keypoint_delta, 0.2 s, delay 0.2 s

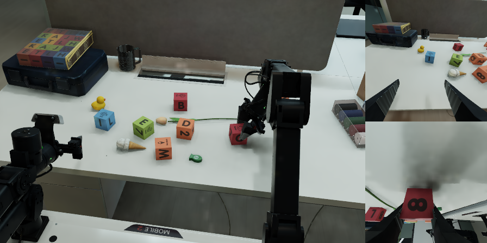R 187 728 879, -42 91 -4, 9 -1 -100, 43. L -338 656 769, 18 28 94, 98 -3 -17, 88. Camera 762, 0 61 79, 100 0 0

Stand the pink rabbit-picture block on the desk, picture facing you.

R500466500502501484499501514
